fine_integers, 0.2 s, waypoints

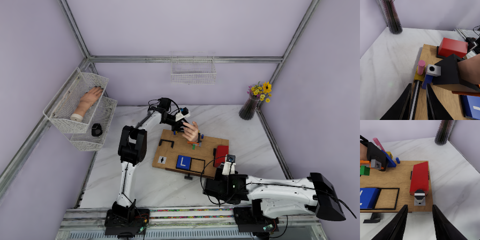R 178 -160 140, 79 -17 -59, -22 -98 0, 44. L 445 7 138, -4 -88 -47, -100 1 7, 28. Camera -119 71 883, 63 -2 -77, -2 -100 1
17778,-15990,13965,27023,-2967,13692,4433,44532,702,13757,15739,-15194,8652,2777

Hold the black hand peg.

17777,-15992,13964,27013,-2953,13683,4382,42685,4306,18377,14424,-15111,9669,2810
